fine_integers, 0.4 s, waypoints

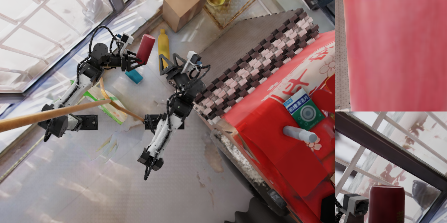R 302 -240 -246, 87 47 -17, 16 -58 -80, 94. L 295 -126 -323, 0 -98 -19, -46 -17 87, 46. Camera 158 -199 852, -7 -3 -100, 0 -100 3
30217,-24041,-24560,-18647,4286,-12111,9350,29543,-12588,-32260,17256,-4172,3512,4566

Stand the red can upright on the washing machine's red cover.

29977,-23582,-24410,-18568,4243,-11860,9400,29206,-13574,-31751,16767,-4825,3522,24
